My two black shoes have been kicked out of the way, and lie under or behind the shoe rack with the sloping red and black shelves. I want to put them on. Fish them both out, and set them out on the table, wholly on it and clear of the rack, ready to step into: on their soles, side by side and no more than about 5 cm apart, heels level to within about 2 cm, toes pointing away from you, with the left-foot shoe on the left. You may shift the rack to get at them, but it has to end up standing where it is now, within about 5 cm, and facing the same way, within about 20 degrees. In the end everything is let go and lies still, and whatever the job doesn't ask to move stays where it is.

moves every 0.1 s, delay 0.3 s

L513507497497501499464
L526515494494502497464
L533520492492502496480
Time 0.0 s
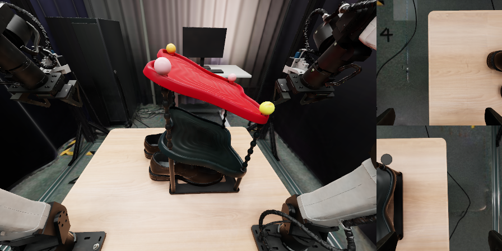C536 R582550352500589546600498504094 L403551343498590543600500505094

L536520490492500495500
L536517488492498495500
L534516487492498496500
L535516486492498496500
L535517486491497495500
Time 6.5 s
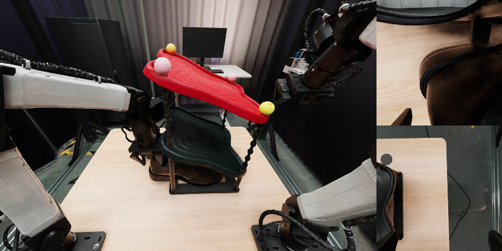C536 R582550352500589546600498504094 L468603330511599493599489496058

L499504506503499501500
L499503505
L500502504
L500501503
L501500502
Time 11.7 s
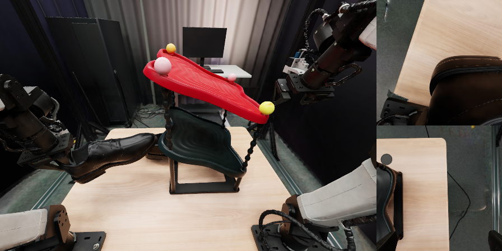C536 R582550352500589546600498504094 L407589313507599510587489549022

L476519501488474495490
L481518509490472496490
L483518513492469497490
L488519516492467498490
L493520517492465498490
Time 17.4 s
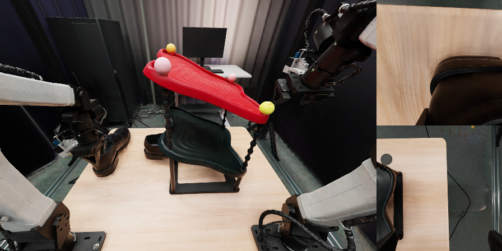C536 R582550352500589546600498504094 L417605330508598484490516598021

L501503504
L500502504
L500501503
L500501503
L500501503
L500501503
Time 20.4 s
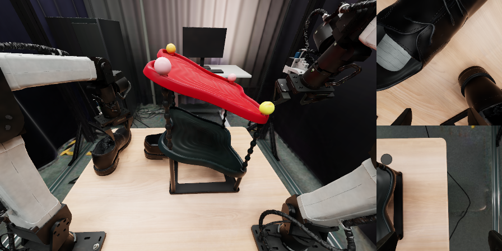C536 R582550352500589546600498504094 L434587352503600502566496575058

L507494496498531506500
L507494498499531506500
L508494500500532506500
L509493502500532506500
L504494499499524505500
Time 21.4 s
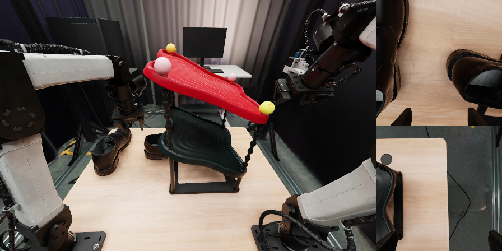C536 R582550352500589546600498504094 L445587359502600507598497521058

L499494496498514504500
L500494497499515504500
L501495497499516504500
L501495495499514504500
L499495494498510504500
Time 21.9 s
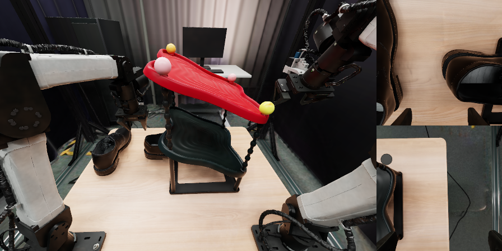C536 R582550352500589546600498504094 L447587361502600509600497505058

L497495493497507504500
L495494492497505504500
L495495491497504504500
L494495490497504504500
L495495491497503503500
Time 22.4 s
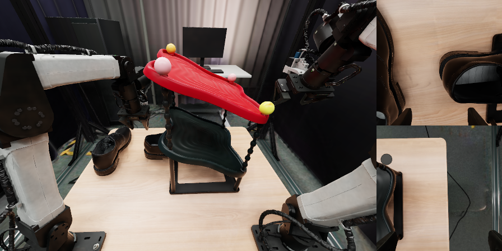C536 R582550352500589546600498504094 L449587362503599511600498494058

L495496491497502503500
L495498491496501502500
L496500492497500502500
L498500495
L499500498
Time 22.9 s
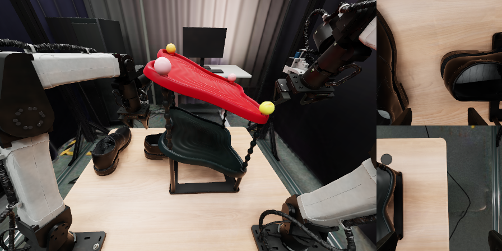C536 R582550352500589546600498504094 L449585362501599511600500491058

hold
hold
hold
L504514499499500501500
L507529499497500502500
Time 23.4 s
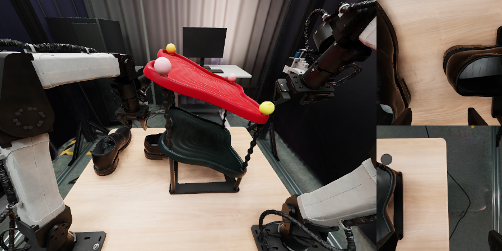C536 R582550352500589546600498504094 L448585360500600508600501490058

L509536498496500502500
L509541501497500502500
L507539505498499502500
L506535506
L505528507
L504525505500497501500
L504522505
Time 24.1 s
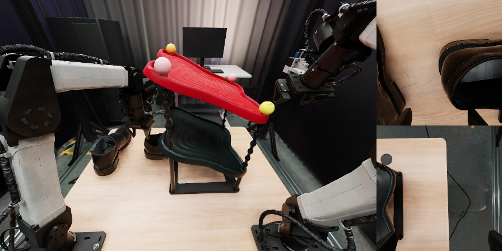C536 R582550352500589546600498504094 L451596358497600502599504486058

L503522504
L502522502499498501500
L502521502
L502520502
L502521501
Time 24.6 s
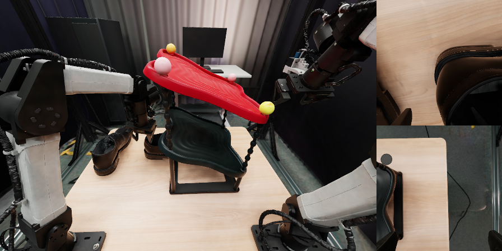C536 R582550352500589546600498504094 L452601359496600502599505486058

L501519501498497501500
L500516500498497501500
L499514500498497501500
L499511499
L499510499
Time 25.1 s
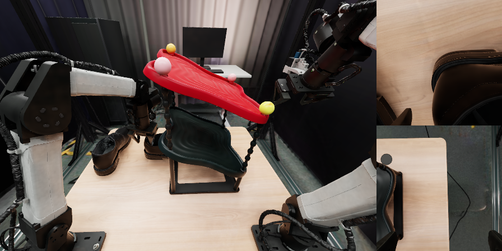C536 R582550352500589546600498504094 L453605360495600502599505486058

L499510499
L499509499
L499507498
L499505498
L499502498
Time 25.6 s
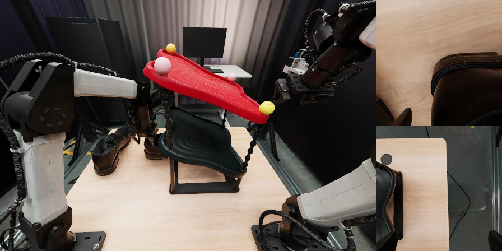C536 R582550352500589546600498504094 L453606360495600501599505487058

L499501498
L499501498
L499501498
L499501498
L499501498
L499500498
L499500498
L499500498
L499500498
L499500498
L499500498
L499500498
L499500498
L499500498
L499500498
hold
L499500498500500500460
L499500498500500500460
L499500499500501500460
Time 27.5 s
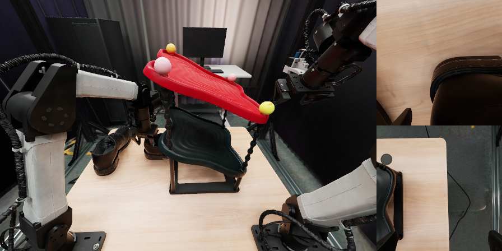C536 R582550352500589546600498504094 L453608360495600501599505489058

L499498500500501500476
L500498500500501500476
L500498500500501500476
hold
hold
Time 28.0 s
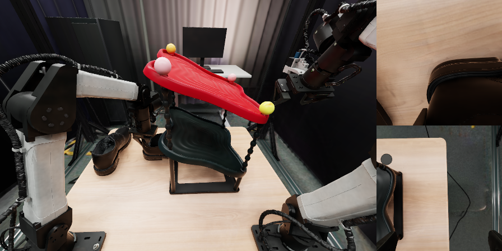C536 R582550352500589546600498504094 L453608360494600501599506489025

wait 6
L500490498
L499482496500501499490
L497477488500499499490
L496472481501496498490
L495469474504490496490
L493467465506485496490
L498468475507487495490
L501469478509484494490
L503472481511481493490
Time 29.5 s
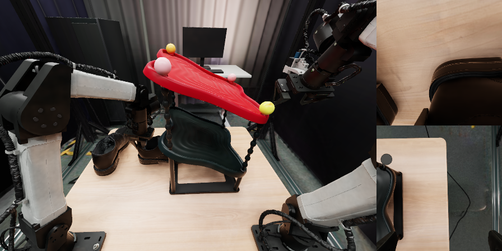C536 R582550352500589546600498504094 L448607351489599494599511492023

L503475480512481493490
L502475477512480493490
L501476476512479494490
L499478474511478494490
L498480472511476494490
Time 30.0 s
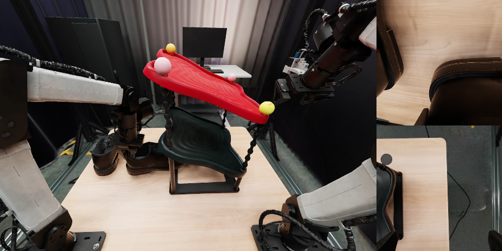C536 R582550352500589546600498504094 L443603336486598490598515509023

L497482471511474494490
L499483478510477494490
L500484482510475494490
L500486484510472494490
L501488490510469494490
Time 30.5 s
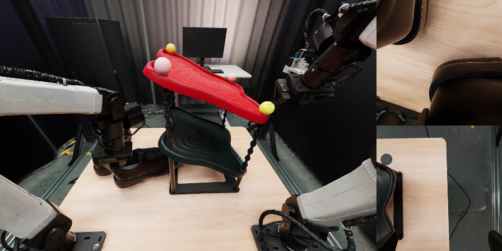C536 R582550352500589546600498504094 L438601319485598490593518532023

L502488496509467494490
L507489510509467494490
L511491520509466494490
L514493531509466494490
L518494541509465494490
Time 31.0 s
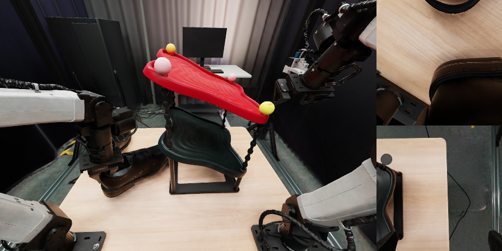C536 R582550352500589546600498504094 L434600310484598487579521558023

L522494550511467494490
L524493553513471493490
L523493551514475493490
L520492543515481493490
L517491539514483493490
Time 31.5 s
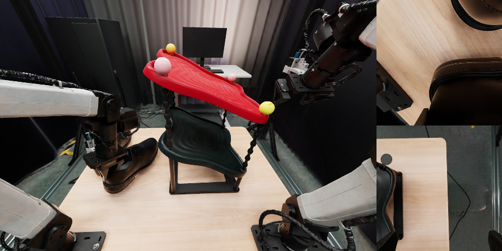C536 R582550352500589546600498504094 L435602315485596478552526581023

L516491537513485493490
L516491538513485493490
L515491538513487494490
L514491536513487494490
L513491536513488494490
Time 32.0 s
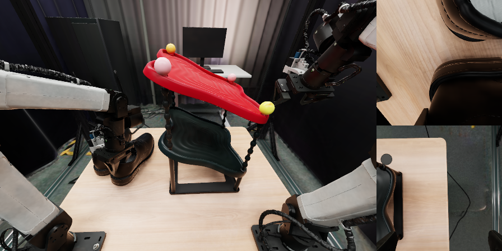C536 R582550352500589546600498504094 L438603321488597478537525589023

L512491535513488494490
L512491534513489495490
L511491532513490495490
L510490529513492495490
L509489528513493495490
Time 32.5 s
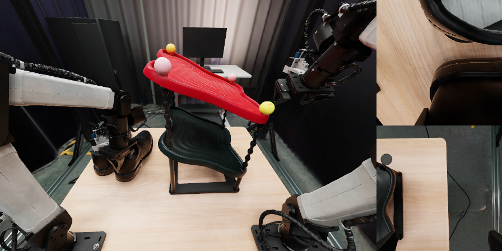C536 R582550352500589546600498504094 L439604325490597477529525592023

L509489527512494495490
L509489527512495495490
L509489527512495495490
L508490524511496495490
L506493517509497496490
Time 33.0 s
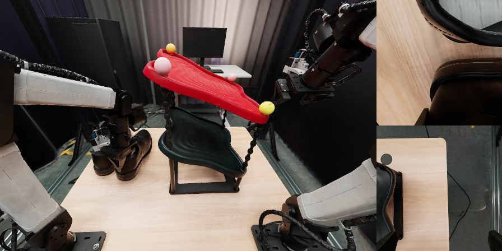C536 R582550352500589546600498504094 L440604326490597478525524594023

L504496509505499497490
L502496503503500498490
L502496502
L501496501
L500496501
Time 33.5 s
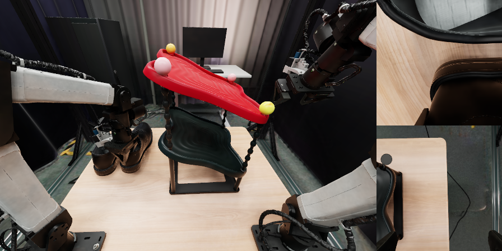C536 R582550352500589546600498504094 L442603332494599486522515596023

L500496501
L500497501
hold
hold
hold
hold
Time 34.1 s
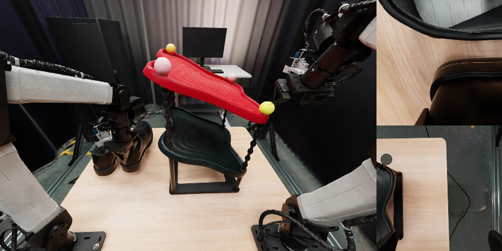C536 R582550352500589546600498504094 L442602332495599487522513597023

L500504501498500500490
L499508501496500500490
L499511501494500500490
L499513500493501501490
L500516499493502501490
L500518497493502501490
L500518497494502501490
L500517497494502501490
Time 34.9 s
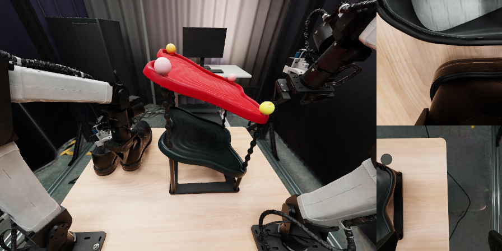C536 R582550352500589546600498504094 L442603334496599486520514597023

L499516495494502501490
L499514494494502501490
L498513493494501501490
L498513493494501502490
L498513493494501502490
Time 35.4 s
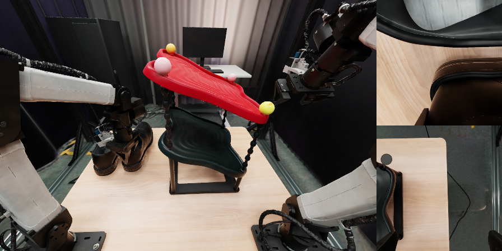C536 R582550352500589546600498504094 L442604335497599486521514597023

L498512493494502502490
L498509493495501501490
L498505494497501501490
L499502496
L499501497
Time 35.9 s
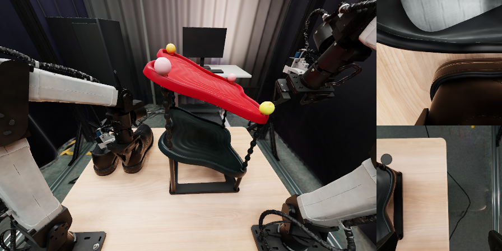C536 R582550352500589546600498504094 L442607334496598483521518596023

L499501497
L499501497
L499501497
L499501497
L499501497
L499501497
L499501497
L499501497
L499499498499500500532
L499499498499500500532
L500487500499500500527
L502475503
L502457506502500500500
L502442507503500500500
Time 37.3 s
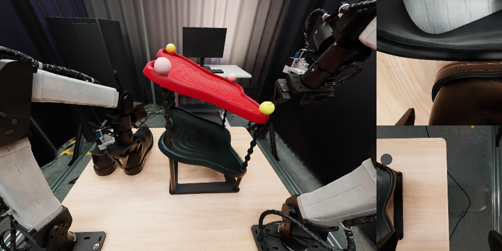C536 R582550352500589546600498504094 L442608333496598481522519596053

L500438501508500501500
L497438494514500502500
L494442489518499503500
L496444491521498504500
L496447495523497504500
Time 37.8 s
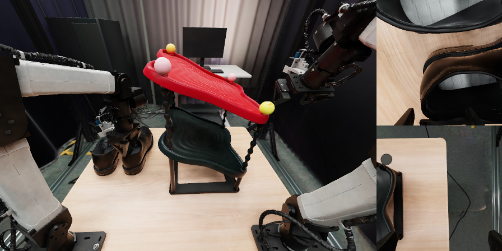C536 R582550352500589546600498504094 L443594338497599489522511597053

L496449498524496503500
L495462500517496502500
L495474502511495502500
L496485503506495502500
L498489502503496501500
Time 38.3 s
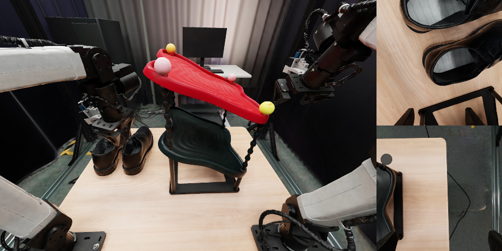C536 R582550352500589546600498504094 L443577335495599515525486596053

L499490501503497500500
L499490501503498500500
L499491501
L500493500
L500496500
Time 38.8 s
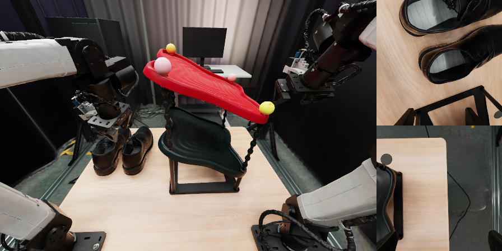C536 R582550352500589546600498504094 L442574336493598521523481596053

L500498499
hold
hold
hold
hold
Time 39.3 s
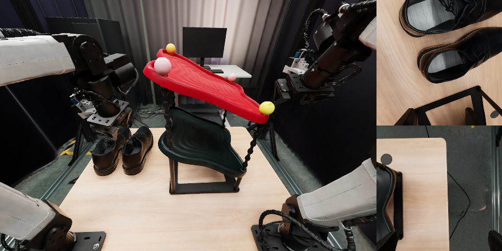C536 R582550352500589546600498504094 L442572336493597522522480596053

hold
hold
hold
hold
hold
hold
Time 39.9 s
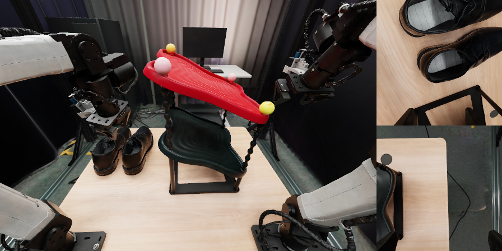C536 R582550352500589546600498504094 L442572336493597522521479595053

hold
hold
hold
hold
hold
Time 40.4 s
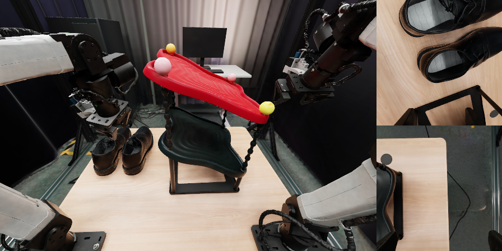C536 R582550352500589546600498504094 L442572336493597522522479595053

done
